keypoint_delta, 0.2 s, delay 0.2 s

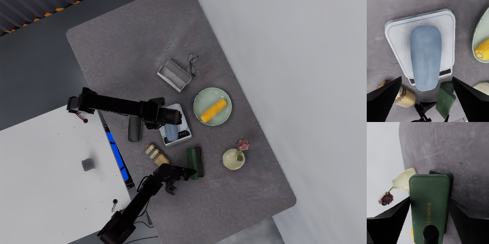R 44 1094 -173, 88 48 6, -47 88 -5, 66. L -70 1030 63, 21 97 -14, 97 -19 15, 87. Camera 1147, 1 100 7, 100 -1 0

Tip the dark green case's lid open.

R495489500505499500481521499 L500500500504499501496501499
